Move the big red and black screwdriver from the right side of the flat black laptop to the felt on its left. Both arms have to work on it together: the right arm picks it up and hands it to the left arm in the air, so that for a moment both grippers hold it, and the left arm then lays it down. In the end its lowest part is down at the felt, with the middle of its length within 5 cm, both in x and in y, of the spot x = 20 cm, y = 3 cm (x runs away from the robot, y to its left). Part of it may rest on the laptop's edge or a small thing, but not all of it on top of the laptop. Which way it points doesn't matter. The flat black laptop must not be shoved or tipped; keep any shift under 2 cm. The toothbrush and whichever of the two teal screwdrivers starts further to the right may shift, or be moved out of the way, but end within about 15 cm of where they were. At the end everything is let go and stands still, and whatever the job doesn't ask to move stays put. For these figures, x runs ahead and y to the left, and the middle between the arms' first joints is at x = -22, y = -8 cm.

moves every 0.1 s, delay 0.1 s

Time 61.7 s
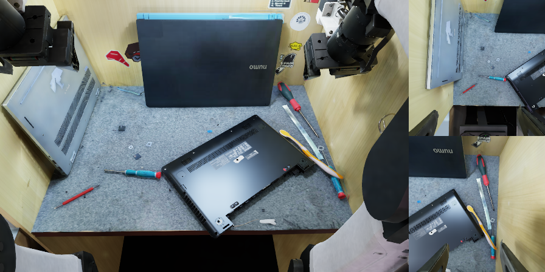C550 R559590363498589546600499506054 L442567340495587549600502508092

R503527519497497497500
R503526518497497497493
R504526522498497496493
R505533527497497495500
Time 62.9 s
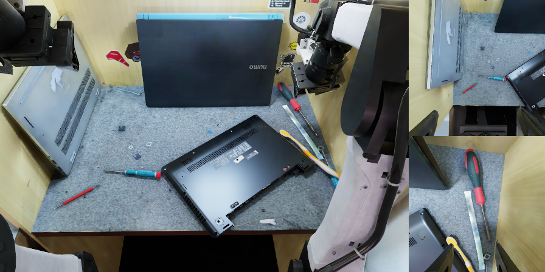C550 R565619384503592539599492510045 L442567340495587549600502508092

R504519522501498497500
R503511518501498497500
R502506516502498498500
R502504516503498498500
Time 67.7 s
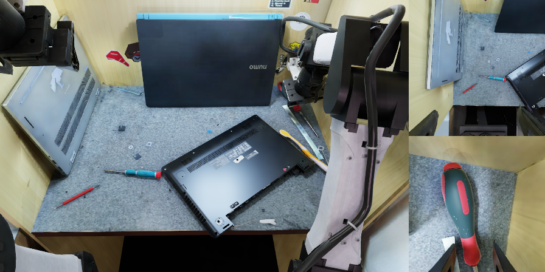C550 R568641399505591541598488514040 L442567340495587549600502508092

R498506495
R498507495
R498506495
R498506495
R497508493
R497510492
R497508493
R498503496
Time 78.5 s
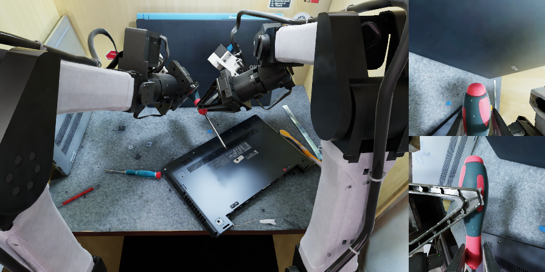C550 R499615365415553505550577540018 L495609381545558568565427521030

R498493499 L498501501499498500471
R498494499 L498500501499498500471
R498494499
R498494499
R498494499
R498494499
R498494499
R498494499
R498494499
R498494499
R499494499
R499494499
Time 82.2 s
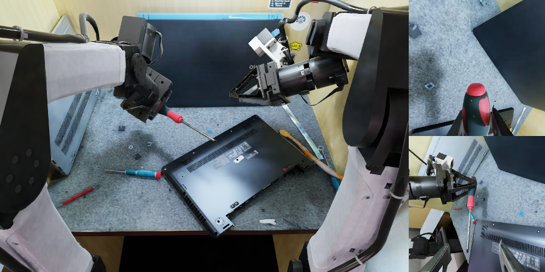C550 R517603361411544513544573553055 L473618375507587549553455572030

R506511494497499494500 L467508502490479508490
R506511494498499494500 L468510502489479508490
R506511494498499494500 L470509503490479508490
R506511494498499494500 L471510504491478508490
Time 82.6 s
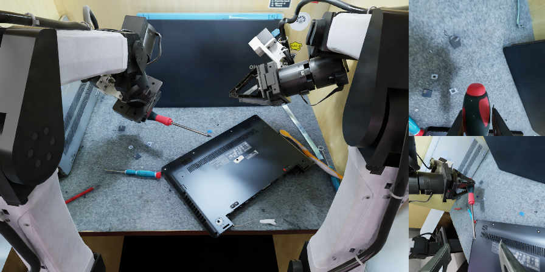C550 R517603361411544513544573553055 L464623373491594534540473588030

R506511494498499494500 L474511504491478508490
R506511494497499494500 L475513504490478508490
R506511495498499494500 L478514505490479508490
R505510497498500495500 L480516507490479508490
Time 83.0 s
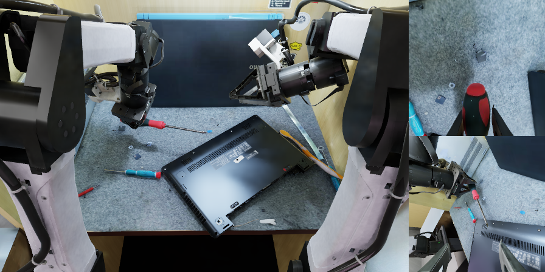C550 R518603360412545512544573553055 L458629371478596515522490597030

R505509497498500495500 L483516508491480508490
R505509497498500495500 L486515508492481508490
R505508498498500496500 L488509507495486506490
R505508498498500496500 L491507508499491504490
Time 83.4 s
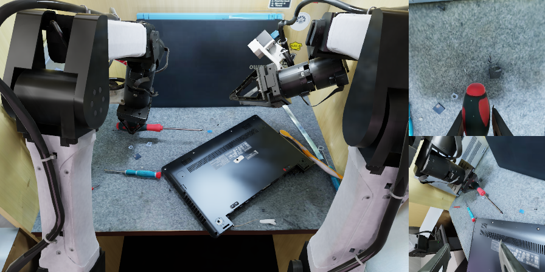C550 R518603360412546512545572553055 L454636372469595496503505600030

R504508498498500496500 L492506507501496502490
R504508498498500496500 L492506505
R504508498498500496500 L492508504
R504508498498500496500 L493509505
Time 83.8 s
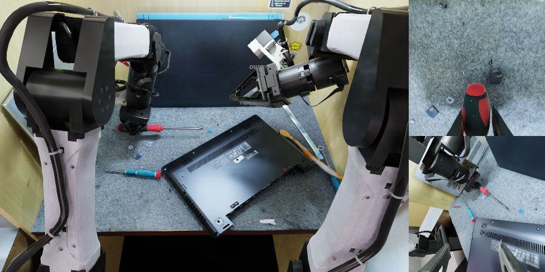C550 R518603360412546512545572553055 L454638373468595494498505600030

R504508498498500496500 L493511503
R504507498498500497500 L493510503
R503505498 L493507502
R502504499 L493505500
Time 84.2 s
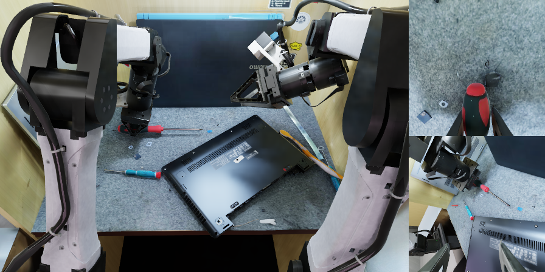C550 R518604359413548511547571552055 L454640374468595495497505600030

R502503500 L493503501
R502503500 L493503500
R502502500 L493503500
R502502500 L493503500
R501502500 L493503500
R501502500 L493503500
R501502500 L493503500
R501502500 L493503500
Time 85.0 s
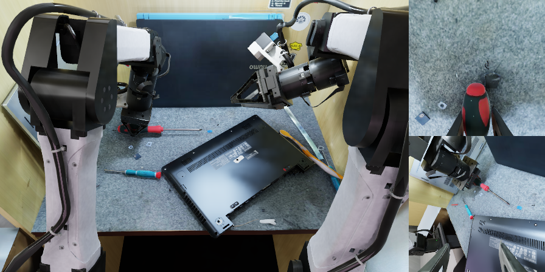C550 R519605359413549511547571552055 L453641374468595495497505600030

R501502500 L496503499
R501502500 L498502499
R501502500
R501502501
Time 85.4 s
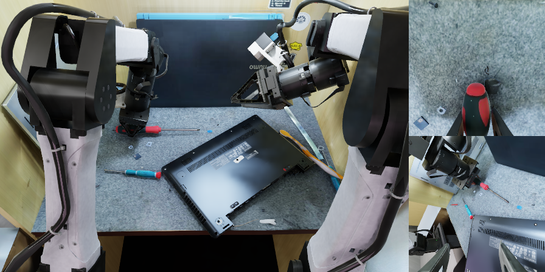C550 R519605359414549511547571552055 L452641375467594494496505600030

hold
hold
hold
hold
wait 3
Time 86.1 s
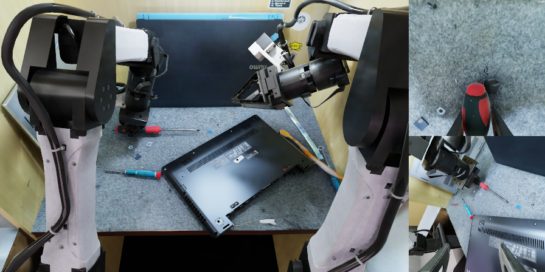C550 R519605359414549511547571552055 L452641375467594494497505600030

L500501498500499500526
L500501499500499500526
L500500499500499500520
hold
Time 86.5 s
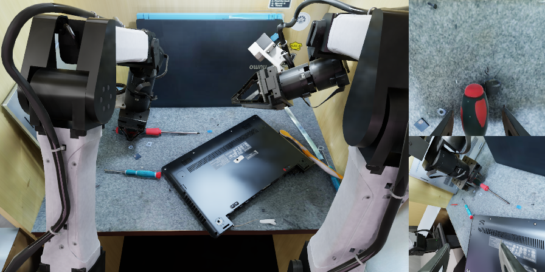C550 R519605359414549511547572552055 L452641374467594494497505600055

hold
hold
L501490502503499500515
L501479505506499499515
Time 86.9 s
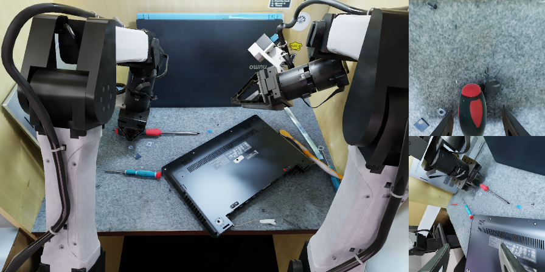C550 R519605359413549511547572551055 L452641374467594494497505600059

L501464505510500499507
L501449506513500498500
L501441502515499498500
L500442496513499498500
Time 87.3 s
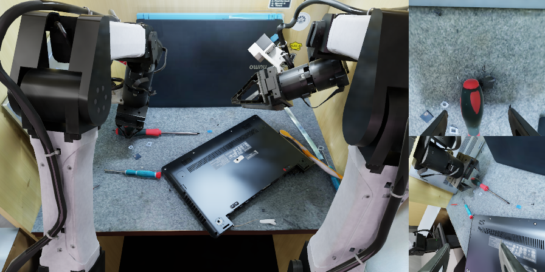C550 R519605359413549511547572551055 L452634375468595500497499600069

L499457491509499499500
L499469490506499499500
L500481492503499499500
L500486494
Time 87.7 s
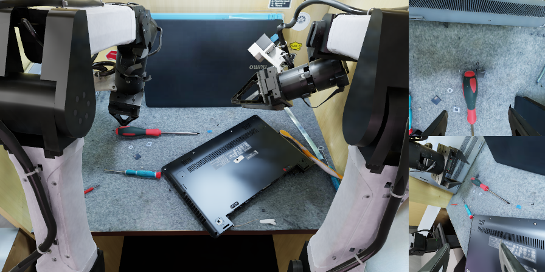C550 R519605359413549511547572551055 L452623374469595509497490599069

L501487497
L501487497
L501487498503500499500
L501487498503500499500
L501487498503499499500
L501486498503499499500
L501487498503499499500
L501486498503500499500
L501486498503500499500
L501486498503499499500
L501486498503499499500
L501486498503499499500
L501486499503500499500
L501486499503500499500
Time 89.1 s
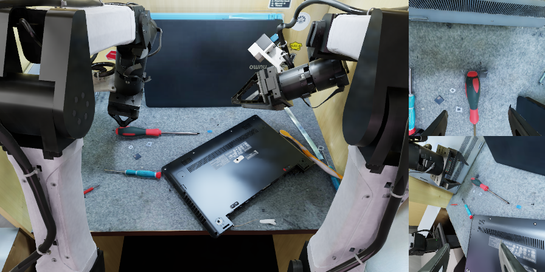C550 R519605359413549511547572551055 L451623373468595508497491600069

L501488500503500499500
L501491499
L501491499
L501492499
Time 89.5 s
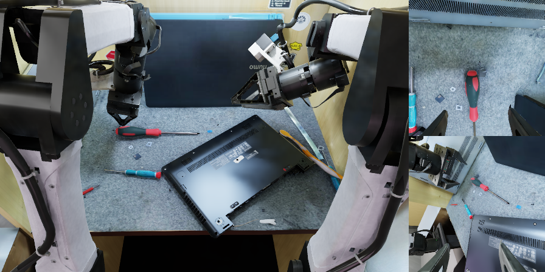C550 R519605359414549511547572551055 L451622373469595509497490599069

L501495499
L501495499
L501495499
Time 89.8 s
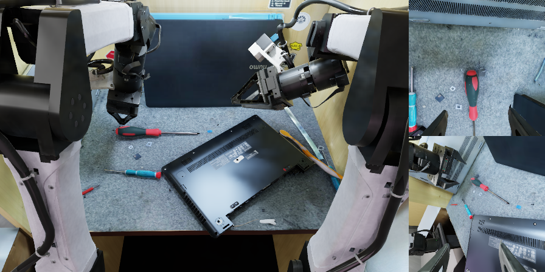C550 R519605359414549511547572551055 L451621373469594509497489599069

done
